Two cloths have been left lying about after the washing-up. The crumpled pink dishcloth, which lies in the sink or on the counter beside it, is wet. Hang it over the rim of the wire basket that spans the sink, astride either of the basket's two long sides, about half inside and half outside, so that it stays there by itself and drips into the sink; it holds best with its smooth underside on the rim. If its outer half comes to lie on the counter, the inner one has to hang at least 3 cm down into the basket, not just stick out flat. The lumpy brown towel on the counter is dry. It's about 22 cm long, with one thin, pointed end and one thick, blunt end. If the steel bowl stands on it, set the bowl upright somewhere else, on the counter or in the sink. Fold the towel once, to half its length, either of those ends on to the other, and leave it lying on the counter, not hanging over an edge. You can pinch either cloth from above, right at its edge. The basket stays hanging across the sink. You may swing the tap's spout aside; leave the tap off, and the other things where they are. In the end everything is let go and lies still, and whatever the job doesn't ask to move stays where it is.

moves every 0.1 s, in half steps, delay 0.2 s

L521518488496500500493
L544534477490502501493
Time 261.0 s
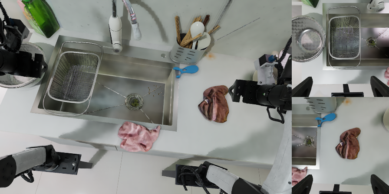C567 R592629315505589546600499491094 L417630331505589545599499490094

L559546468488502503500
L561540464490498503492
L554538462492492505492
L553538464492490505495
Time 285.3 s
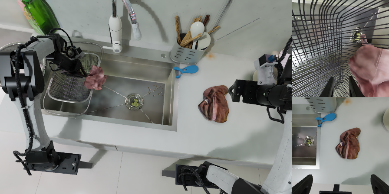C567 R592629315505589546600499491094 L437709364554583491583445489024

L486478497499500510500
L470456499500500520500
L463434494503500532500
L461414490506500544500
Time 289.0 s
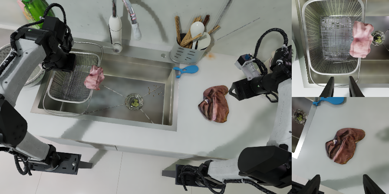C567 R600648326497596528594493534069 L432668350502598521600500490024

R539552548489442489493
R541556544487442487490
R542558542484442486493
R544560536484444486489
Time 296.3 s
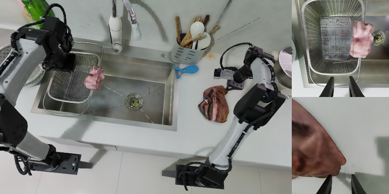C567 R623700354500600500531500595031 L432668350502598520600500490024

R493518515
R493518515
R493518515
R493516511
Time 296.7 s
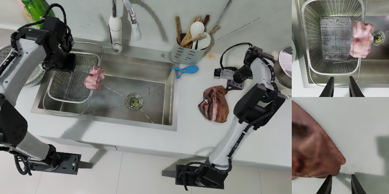C567 R623700354501600500532500595031 L432668350502598520600500490024

R493516511
R493516509
R493516509502500502484
R493516509502500502484
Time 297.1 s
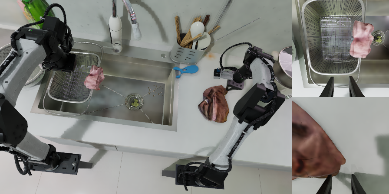C567 R623700354501600500532500595031 L432668350502598520600500490024

R495516511502500502492
R495516513
R495514513
R495514513
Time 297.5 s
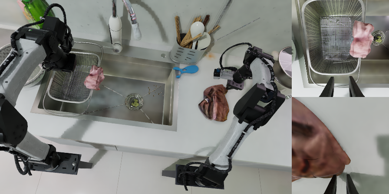C567 R623700353501600499532500595016 L432668350502598520600500490024

R495510513502500502484
R495508513502500502484
R493510513
R493510511
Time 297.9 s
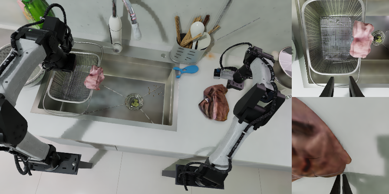C567 R623700354502600499533500595002 L432668350502598520600500490024

R493510511
R493508511
R493508511
R493508511
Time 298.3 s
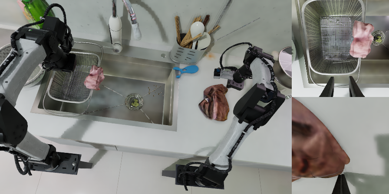C567 R624700354502600500533499594000 L432668350502598520600500490024

R493506509
R493506507
R500500500500500500500
hold
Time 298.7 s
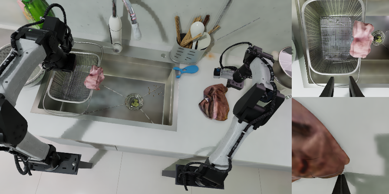C567 R624700355502600500533499594000 L432668350502598520600500490024

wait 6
R498484502500500500514
R498470504500500500508
R495454515500500500527
R492442519498500500520
R489448509496500502512
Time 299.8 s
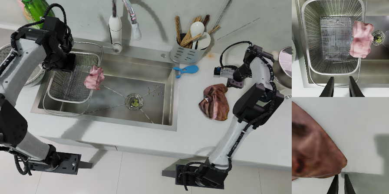C567 R624699356503600502533497594014 L432668350502598520600500490024

R487460487492500503500
R487476471488500505500
R491480473490502505500
R494480481494502503500
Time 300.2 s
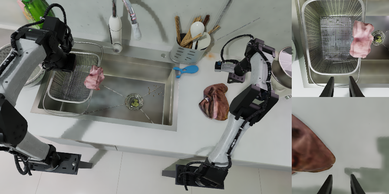C567 R624695361504600504532495595029 L432668350502598520600500490024

R496478484
R499478488
R499478492
R502480498
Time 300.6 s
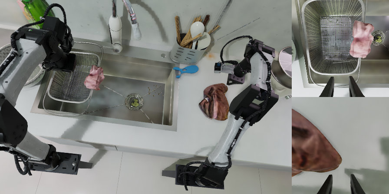C567 R623695359502600500533499595029 L432668350502598520600500490024

R502482500
R504482502
R502484502
R502484502
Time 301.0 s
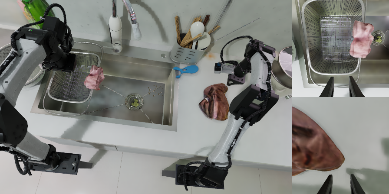C567 R622694358501600499533501594029 L432668350502598520600500490024

R502486504
R500486502
R500492502
R500496502
hold
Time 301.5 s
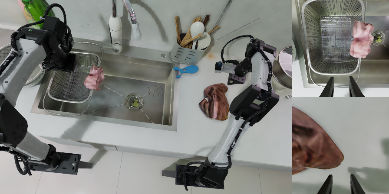C567 R623693358502600500533499594029 L432668350502598520600500490024

R500506500
R500506500
R500506500
R500506500
R500504500
R500504500
R500504500
R497510506498492500500
R495514511498484500500
R495522513498482500500
R493540507494482503500
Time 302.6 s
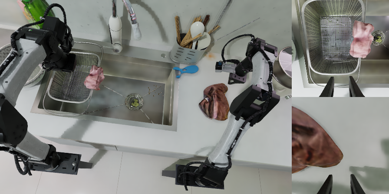C567 R623691359503600502533497595029 L432668350502598520600500490024

R492556501492486503500
R492564501492488503500
R492568501492490503500
R495558507496490502500
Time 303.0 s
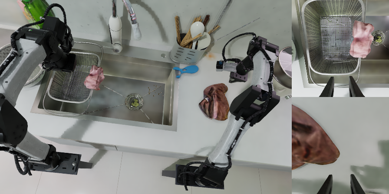C567 R623691360503600503529496596029 L432668350502598520600500490024

R495550511498492500500
R495550509498492500500
R495552507498492500500
R495552507498492500500
